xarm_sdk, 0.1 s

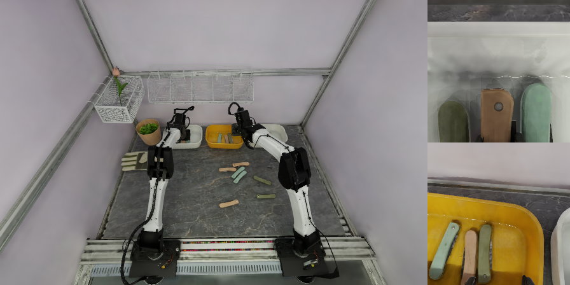R 579 -87 152, 75 5 -65, 7 -100 0, 35. L 631 247 24, 55 -1 -84, -1 -100 0, 23. Camera -124 70 875, 64 -1 -77, -2 -100 1
right.set_servo_cartesian([579.2, -86.6, 152.1, -179.8, -49.2, 3.8])
right.set_gripper_position(317)
left.set_servo_cartesian([631.4, 246.7, 24.2, 179.8, -33.1, -0.2])
left.set_gripper_position(206)

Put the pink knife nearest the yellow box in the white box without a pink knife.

right.set_servo_cartesian([577.5, -84.2, 147.3, -179.9, -48.8, 3.9])
right.set_gripper_position(326)
left.set_servo_cartesian([632.4, 249.4, 28.4, 179.9, -33.3, -0.3])
left.set_gripper_position(1)
